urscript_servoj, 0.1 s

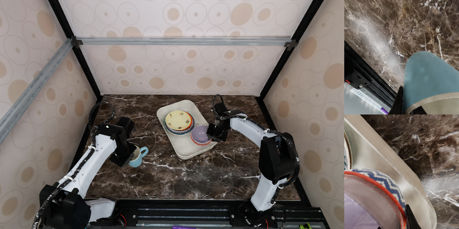R joints 20 106 79 -52 -9 40, 358 -156 78, 14 22 -97, -33 -91 -25, 17. L joints -14 73 64 -79 0 -74, 196 252 146, 3 -1 -100, 86 -51 3, 8. Camera -125 52 874, 63 0 -77, 1 -100 0
servoj([0.3548, 1.8481, 1.3826, -0.9039, -0.1556, 0.6981]) # right
rq_move(209) # right
servoj([-0.2508, 1.2792, 1.1142, -1.3749, -0.0008, -1.2963]) # left
rq_move(233) # left

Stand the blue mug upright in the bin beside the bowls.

servoj([0.3523, 1.8863, 1.3477, -0.8624, -0.1973, 0.6945]) # right
rq_move(255) # right
servoj([-0.2507, 1.2731, 1.2362, -1.4405, 0.0109, -1.2966]) # left
rq_move(255) # left
